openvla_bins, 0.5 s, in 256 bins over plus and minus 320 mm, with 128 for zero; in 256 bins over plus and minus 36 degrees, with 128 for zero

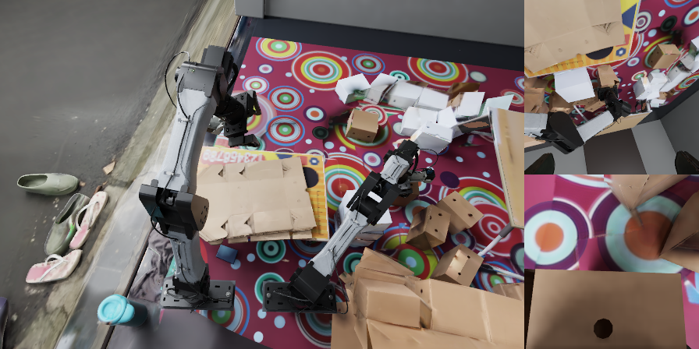R 563 53 1105, 55 47 69, -12 86 -50, 68. L -15 -121 727, 56 25 79, 3 -96 28, 90. Camera 1067, 2 -52 -85

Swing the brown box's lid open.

121 134 121 126 104 142 180 128 128 128 128 128 128 217
